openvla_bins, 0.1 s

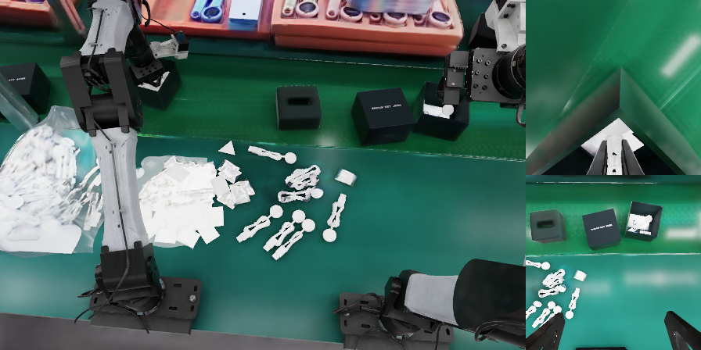R 310 -119 521, 4 1 100, 100 8 -4, 95. L -279 -243 924, 6 37 93, 49 80 -35, 14. Camera 717, 0 -48 -88

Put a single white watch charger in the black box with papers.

128 128 128 128 128 128 255 128 128 128 128 128 128 0
